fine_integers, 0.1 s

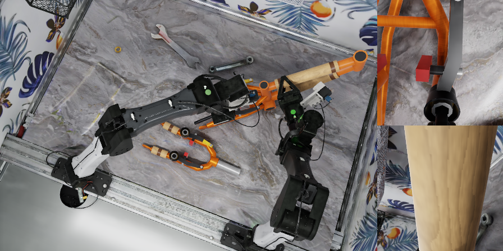R 494 -218 174, 86 50 -12, 11 -41 -90, 35. L 357 -76 125, 21 -27 -94, -82 -57 -2, 11. Camera 15 -73 1181, 23 8 -97, 35 -94 0
49420,-21836,17413,-17335,5548,-10797,3471,35715,-7635,12459,26201,-13834,4674,1132

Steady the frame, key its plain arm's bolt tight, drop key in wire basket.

49421,-21834,17413,-17335,5546,-10796,2813,35428,-7161,14953,26122,-13458,4900,0
